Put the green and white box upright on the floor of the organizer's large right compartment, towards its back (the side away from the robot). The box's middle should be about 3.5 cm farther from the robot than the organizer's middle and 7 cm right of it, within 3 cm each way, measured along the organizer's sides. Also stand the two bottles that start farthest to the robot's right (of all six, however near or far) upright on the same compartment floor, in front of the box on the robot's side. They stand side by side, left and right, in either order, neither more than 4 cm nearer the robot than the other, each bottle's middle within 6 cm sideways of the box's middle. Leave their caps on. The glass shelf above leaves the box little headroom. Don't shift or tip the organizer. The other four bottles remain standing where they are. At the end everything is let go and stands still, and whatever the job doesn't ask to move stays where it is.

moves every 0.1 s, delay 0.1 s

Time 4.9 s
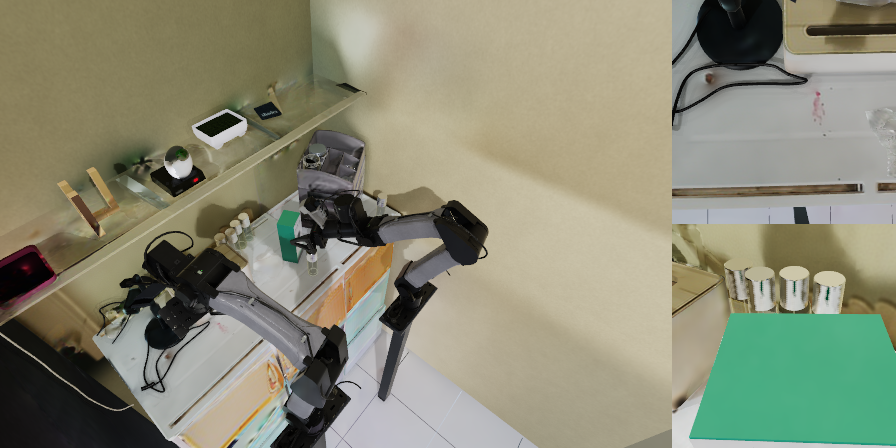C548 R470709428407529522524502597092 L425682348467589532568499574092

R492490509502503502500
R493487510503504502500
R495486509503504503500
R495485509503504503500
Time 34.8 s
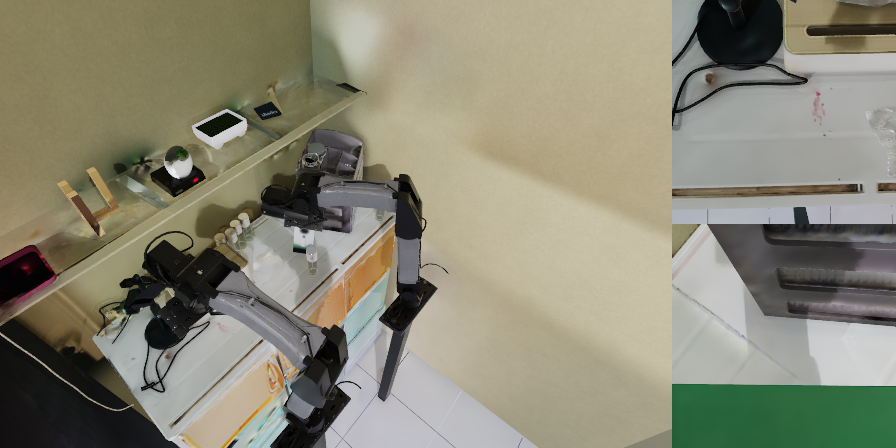C548 R478702433498578563599511489062 L425682348467589532568499574092

R513514503504504488490
R515513503504503488490
R517513503504502487490
R519514502504501486490
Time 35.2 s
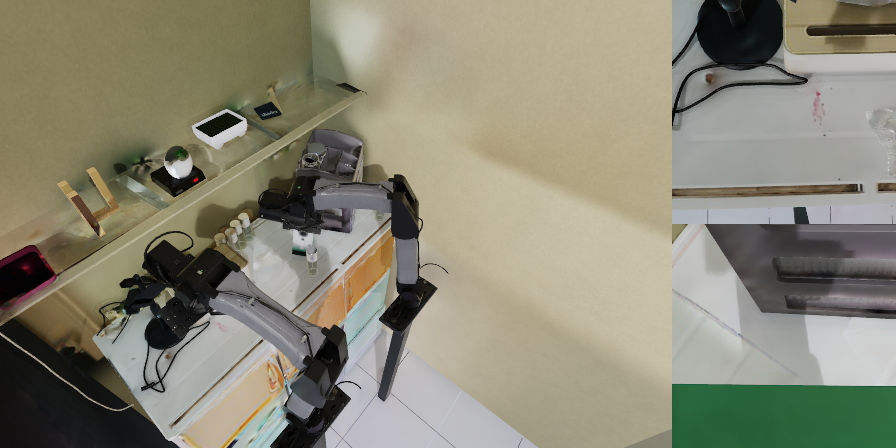C548 R477706433500578562599511486062 L425682348467589532568499574092

R519514502504501486490
R518512502504501487490
R517508503504501487490
R517506503505501488490
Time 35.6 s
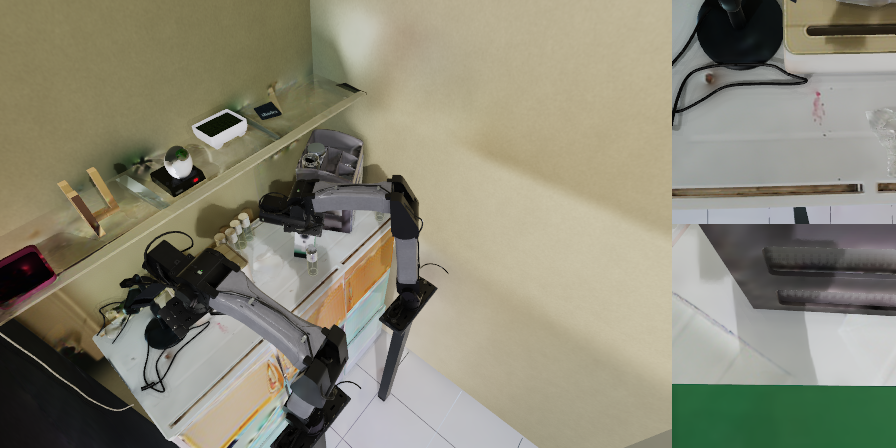C548 R478708433501578562599509486062 L425682348467589532568499574092

R517505503505501488490
R517506503504501488490
R517505503504501488490
R516504503504501488490
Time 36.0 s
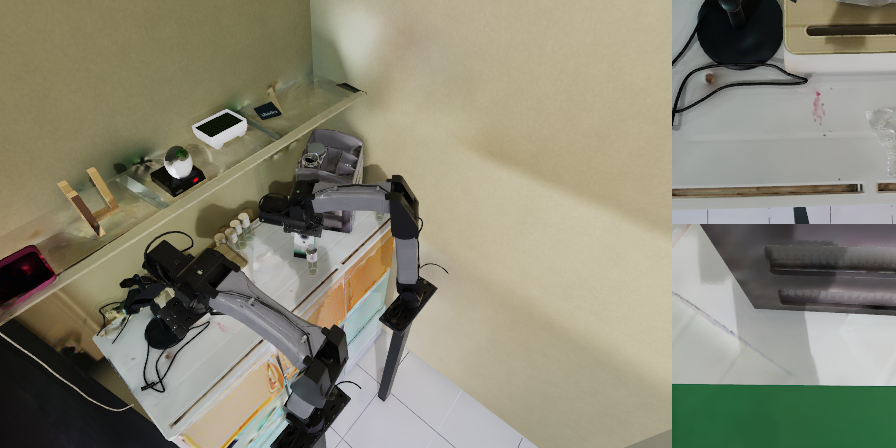C548 R478708433501578562599509486062 L425682348467589532568499574092

R516504502503501489490
R516503501502501490490
R515503501501501491490
R513502500499500493490
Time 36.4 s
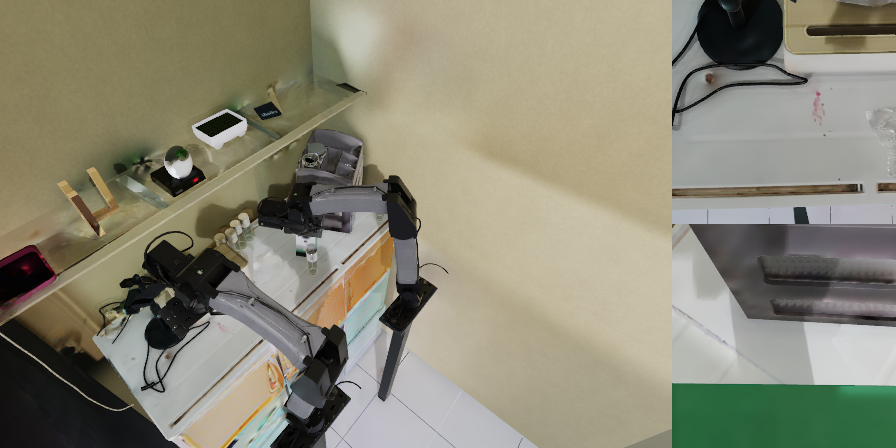C548 R479709434505575566599506486062 L425682348467589532568499574092

R509502499499500495490
R506501499499500497490
R503501498
hold
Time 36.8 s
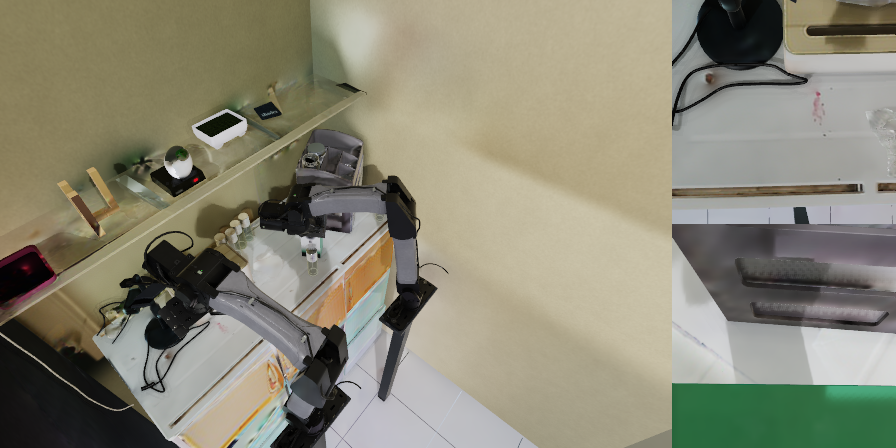C548 R482709434510575566599500486062 L425682348467589532568499574092

hold
R498500499
R498500499
R498500499
R498500499
R498500499
R498500499
R498500499
R498500500
R498500500
R498500499
R498500499499500501527
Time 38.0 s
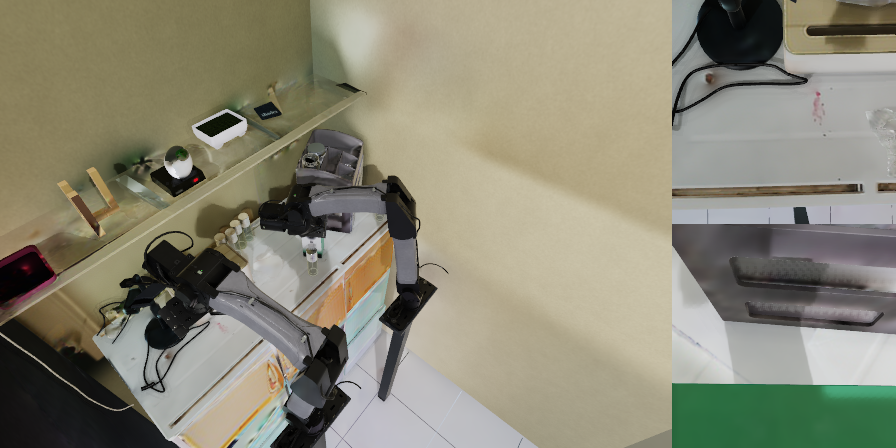C548 R482709434510575566599499486062 L425682348467589532568499574092

R498500499499500501527
R498500499499500501523
R498500499
R498499500
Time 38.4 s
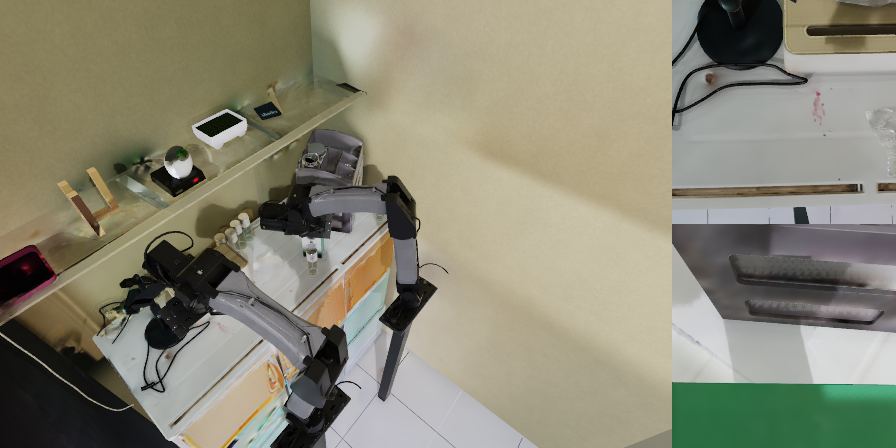C548 R482709433510575565599499486088 L425682348467589532568499574092

R498499500
R498493492500498500500
R498488484500497500500
R498487475500491501500
R499489469500485500500
